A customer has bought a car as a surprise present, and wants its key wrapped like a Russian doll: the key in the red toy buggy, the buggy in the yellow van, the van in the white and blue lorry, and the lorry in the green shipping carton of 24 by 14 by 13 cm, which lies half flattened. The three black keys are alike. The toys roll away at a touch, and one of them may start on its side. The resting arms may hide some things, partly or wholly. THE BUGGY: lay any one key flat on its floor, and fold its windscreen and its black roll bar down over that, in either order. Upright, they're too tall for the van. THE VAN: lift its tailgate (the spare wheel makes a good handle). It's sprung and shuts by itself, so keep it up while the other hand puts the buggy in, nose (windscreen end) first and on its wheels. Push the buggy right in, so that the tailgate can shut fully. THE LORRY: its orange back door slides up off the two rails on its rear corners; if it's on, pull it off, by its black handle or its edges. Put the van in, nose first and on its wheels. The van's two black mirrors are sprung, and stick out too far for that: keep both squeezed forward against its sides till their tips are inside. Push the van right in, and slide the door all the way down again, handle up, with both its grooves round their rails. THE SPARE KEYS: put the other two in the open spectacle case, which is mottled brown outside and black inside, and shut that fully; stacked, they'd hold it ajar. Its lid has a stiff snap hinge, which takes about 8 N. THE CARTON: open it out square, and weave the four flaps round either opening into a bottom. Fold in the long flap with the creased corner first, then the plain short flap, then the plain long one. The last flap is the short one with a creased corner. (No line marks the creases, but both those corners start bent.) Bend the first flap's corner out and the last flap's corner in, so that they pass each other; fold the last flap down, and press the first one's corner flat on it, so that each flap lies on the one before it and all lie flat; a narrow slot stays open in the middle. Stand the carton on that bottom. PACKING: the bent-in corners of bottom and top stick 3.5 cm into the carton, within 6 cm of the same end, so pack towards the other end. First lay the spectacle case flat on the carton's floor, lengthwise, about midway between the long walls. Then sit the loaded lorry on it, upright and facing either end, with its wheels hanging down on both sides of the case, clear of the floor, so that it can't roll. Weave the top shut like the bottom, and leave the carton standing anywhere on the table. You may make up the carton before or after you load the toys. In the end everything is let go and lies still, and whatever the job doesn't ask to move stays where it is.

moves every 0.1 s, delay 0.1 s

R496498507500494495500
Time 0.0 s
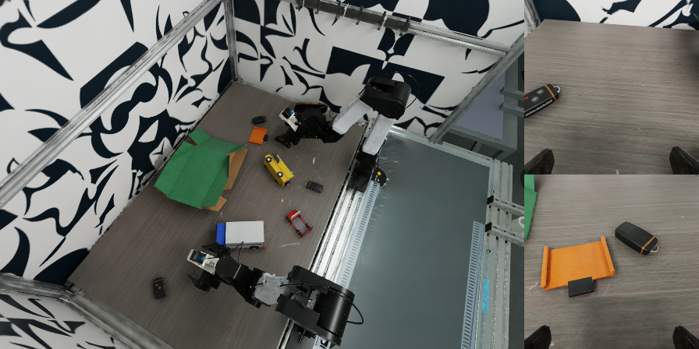C561 R526727432427553544551499586093 L452719292416542535537497593092

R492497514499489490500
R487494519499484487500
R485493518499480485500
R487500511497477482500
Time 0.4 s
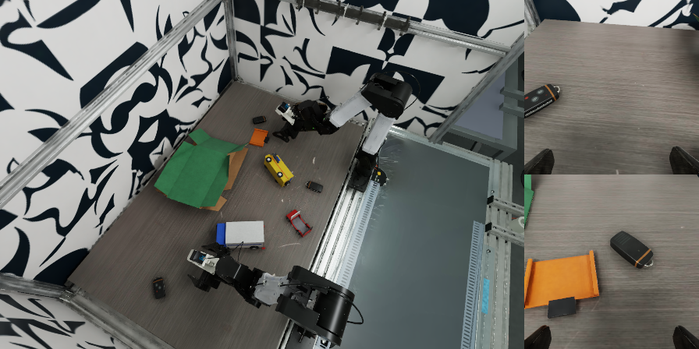C561 R522724438427557539545496589093 L452719292416542535537497593092

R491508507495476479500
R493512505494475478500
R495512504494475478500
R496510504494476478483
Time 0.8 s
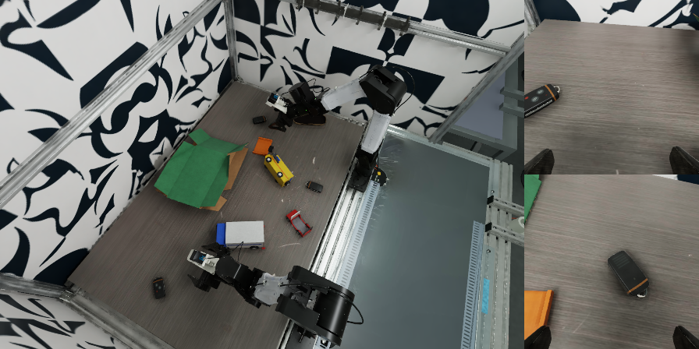C561 R516721445431567525525491596093 L452719292416542535537497593092

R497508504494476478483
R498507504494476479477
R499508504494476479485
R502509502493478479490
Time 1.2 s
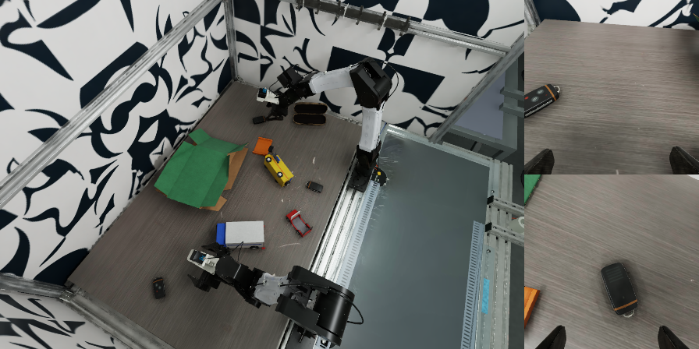C561 R510720452439579511503489599067 L452719292416542535537497593092

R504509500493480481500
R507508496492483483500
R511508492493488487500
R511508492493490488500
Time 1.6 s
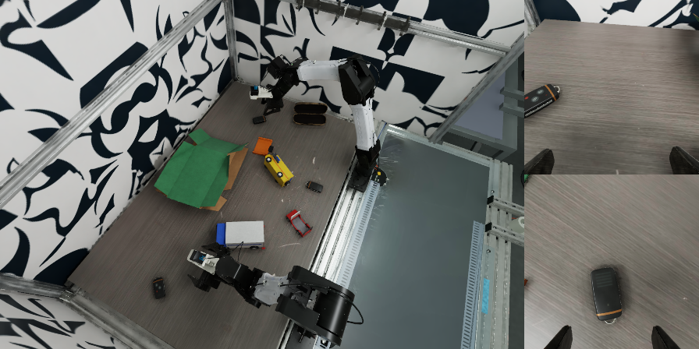C561 R507719457450587501485490598061 L452719292416542535537497593092

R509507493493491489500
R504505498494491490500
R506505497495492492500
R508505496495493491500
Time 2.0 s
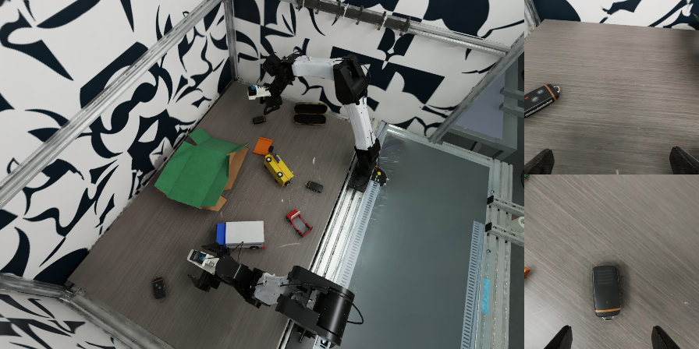C561 R506719457456590496477493597061 L452719292416542535537497593092

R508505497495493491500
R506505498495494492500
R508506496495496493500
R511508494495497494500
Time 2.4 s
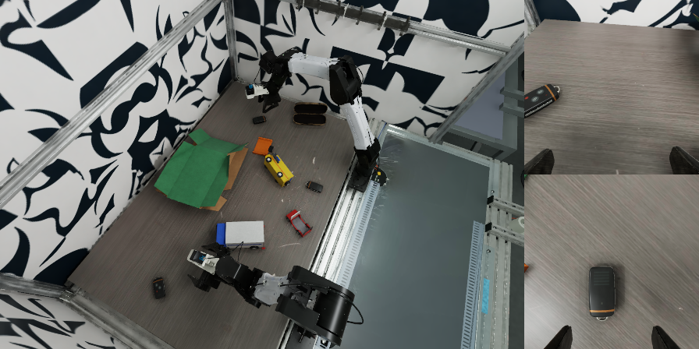C561 R505719459460591493471495595061 L452719292416542535537497593092

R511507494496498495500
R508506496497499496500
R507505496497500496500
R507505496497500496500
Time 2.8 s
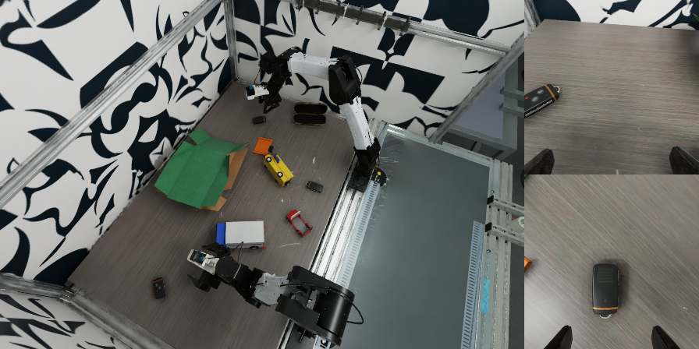C561 R506719458461592491469496595061 L452719292416542535537497593092

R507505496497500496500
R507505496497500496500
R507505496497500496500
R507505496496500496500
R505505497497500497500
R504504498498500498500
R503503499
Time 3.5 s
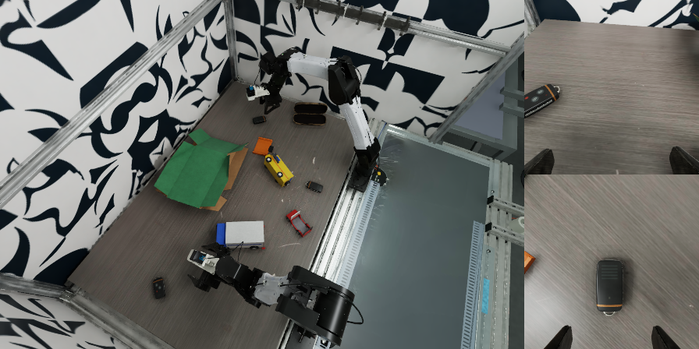C561 R507720457464593490469498595061 L452719292416542535537497593092

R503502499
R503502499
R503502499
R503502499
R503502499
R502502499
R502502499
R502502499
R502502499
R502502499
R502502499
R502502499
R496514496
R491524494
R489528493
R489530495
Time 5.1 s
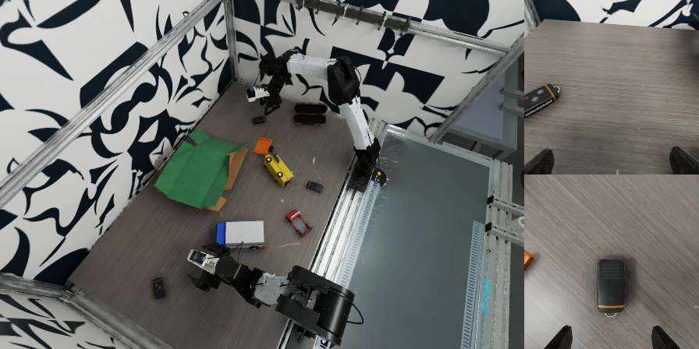C561 R507723457465593489469500595061 L452719292416542535537497593092

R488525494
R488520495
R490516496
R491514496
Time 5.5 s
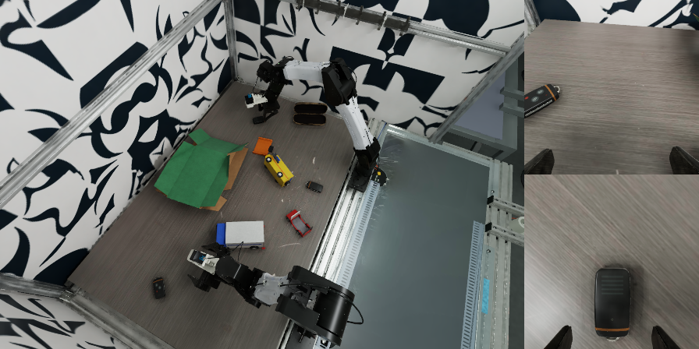C561 R505730457465593488469500595061 L452719292416542535537497593092

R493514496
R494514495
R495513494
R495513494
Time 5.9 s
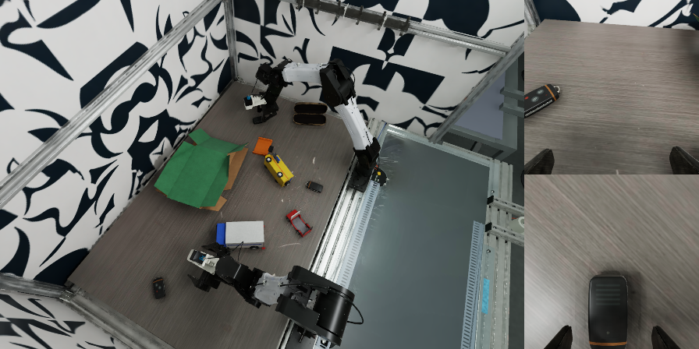C561 R504733457465593489469500595061 L452719292416542535537497593092

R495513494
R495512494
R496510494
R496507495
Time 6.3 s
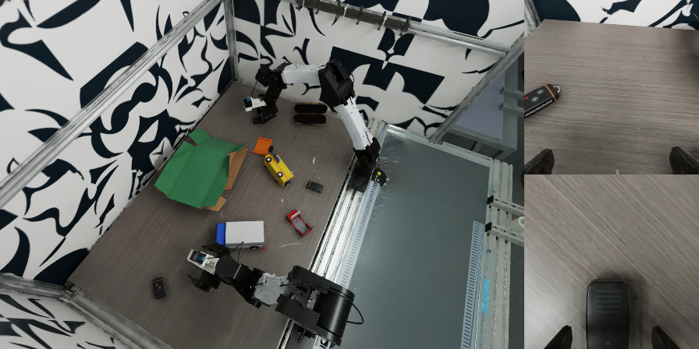C561 R504735457465593489469499595061 L452719292416542535537497593092

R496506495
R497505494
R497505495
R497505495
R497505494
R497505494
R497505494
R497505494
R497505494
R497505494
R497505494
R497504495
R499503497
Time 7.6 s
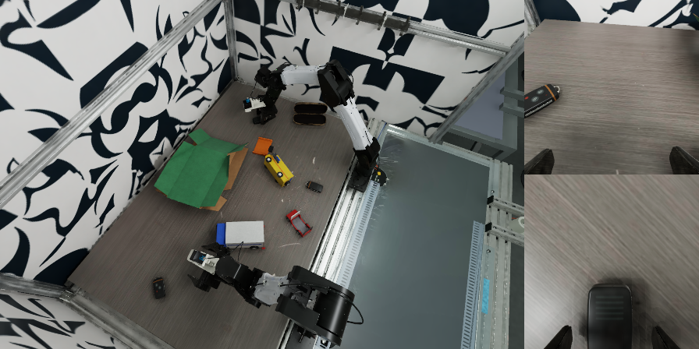C561 R503736456465593489469500595061 L452719292416542535537497593092

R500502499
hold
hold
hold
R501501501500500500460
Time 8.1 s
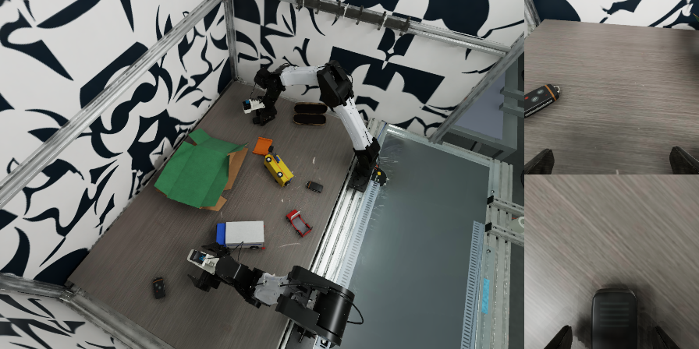C561 R503736455465593489469500595061 L452719292416542535537497593092

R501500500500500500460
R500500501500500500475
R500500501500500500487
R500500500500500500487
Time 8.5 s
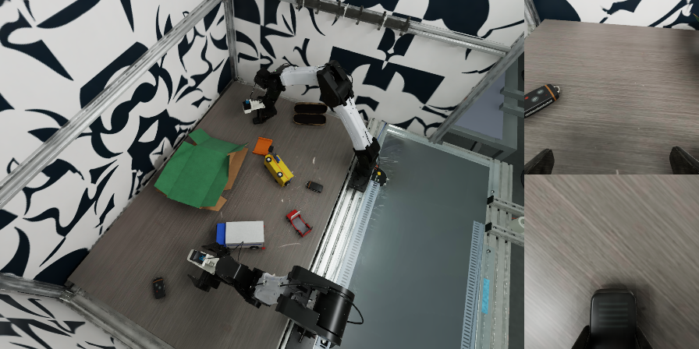C561 R503737455465593489470500595031 L452719292416542535537497593092

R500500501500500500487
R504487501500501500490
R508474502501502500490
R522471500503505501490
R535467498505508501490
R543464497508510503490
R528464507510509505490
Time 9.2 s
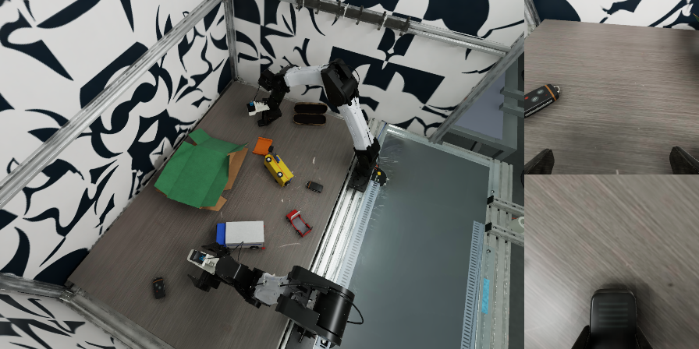C561 R509736452468594488471503596031 L452719292416542535537497593092

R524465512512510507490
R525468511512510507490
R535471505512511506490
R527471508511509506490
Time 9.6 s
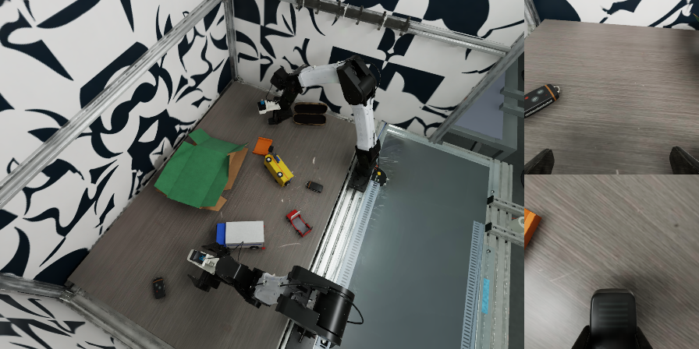C561 R520731450468595496480497598031 L452719292416542535537497593092

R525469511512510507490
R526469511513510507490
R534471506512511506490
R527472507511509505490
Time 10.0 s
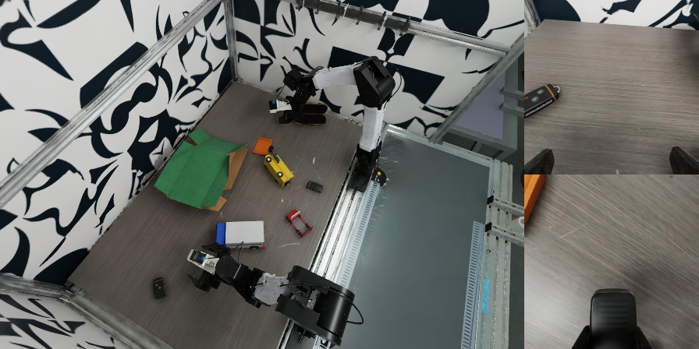C561 R534727448467594507490490599031 L452719292416542535537497593092

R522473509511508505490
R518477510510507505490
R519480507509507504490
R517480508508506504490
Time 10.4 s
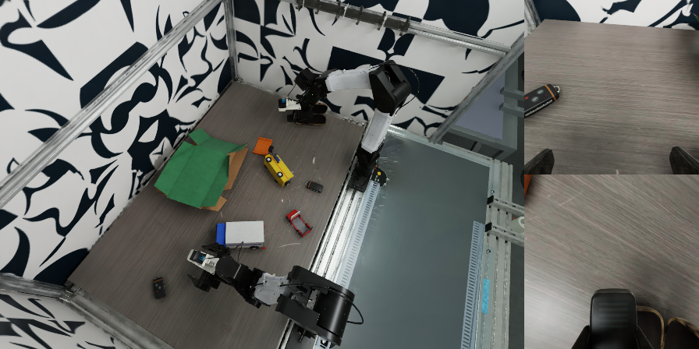C561 R542724447467593515497483599031 L452719292416542535537497593092

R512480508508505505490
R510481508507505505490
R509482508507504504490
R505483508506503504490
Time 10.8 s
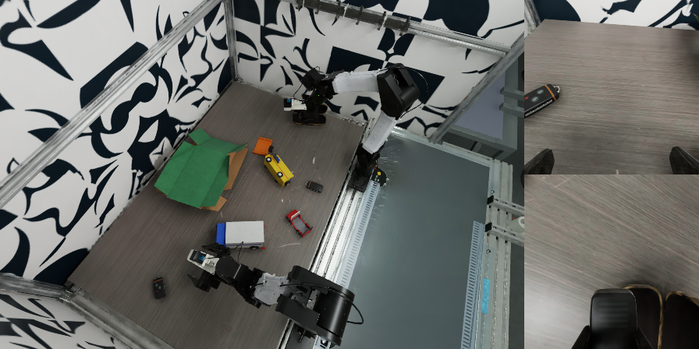C561 R547722446467593519501481598031 L452719292416542535537497593092

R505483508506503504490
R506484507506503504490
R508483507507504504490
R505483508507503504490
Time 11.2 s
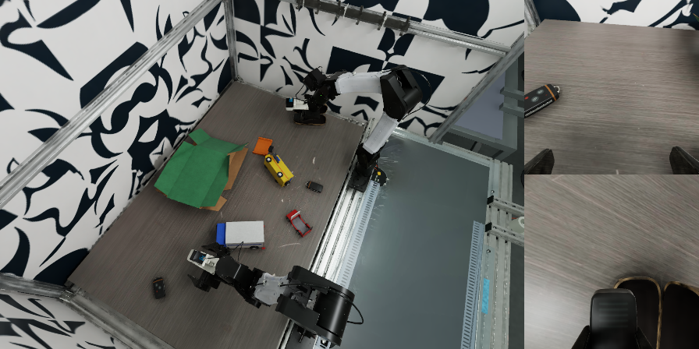C561 R549722446467592520503479598031 L452719292416542535537497593092

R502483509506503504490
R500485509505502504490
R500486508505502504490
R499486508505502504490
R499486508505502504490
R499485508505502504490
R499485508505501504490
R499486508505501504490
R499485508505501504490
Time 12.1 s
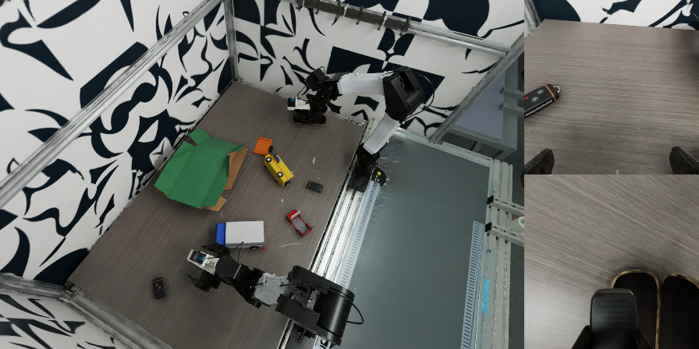C561 R551721446468592522504478598031 L452719292416542535537497593092

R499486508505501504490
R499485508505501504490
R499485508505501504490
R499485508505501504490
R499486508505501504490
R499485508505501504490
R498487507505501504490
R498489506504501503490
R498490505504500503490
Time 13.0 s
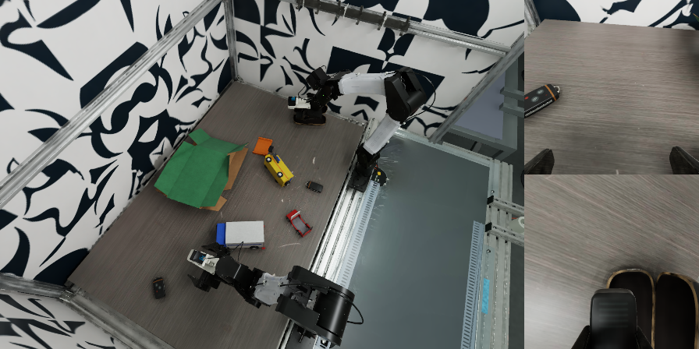C561 R551720447467591523505477597031 L452719292416542535537497593092

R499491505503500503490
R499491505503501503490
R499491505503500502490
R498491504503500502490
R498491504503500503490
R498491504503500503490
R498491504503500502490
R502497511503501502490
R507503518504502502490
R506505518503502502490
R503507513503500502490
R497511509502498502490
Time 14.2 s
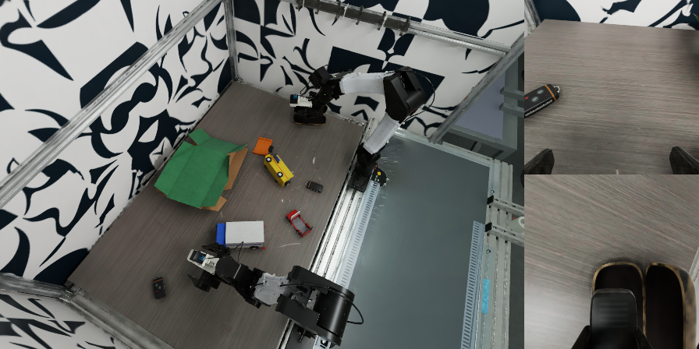C561 R553721451467591526509476597031 L452719292416542535537497593092

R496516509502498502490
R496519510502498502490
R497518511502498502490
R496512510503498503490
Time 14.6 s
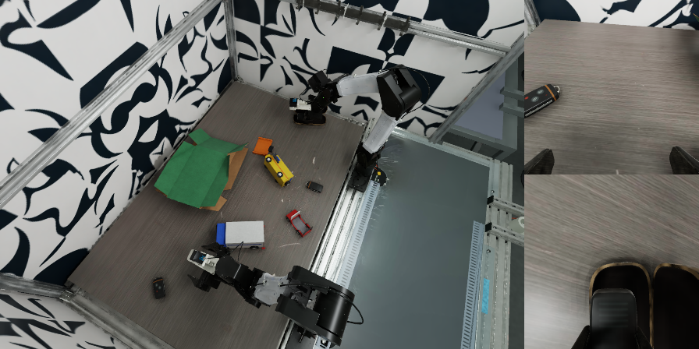C561 R554728452468592525509477597031 L452719292416542535537497593092

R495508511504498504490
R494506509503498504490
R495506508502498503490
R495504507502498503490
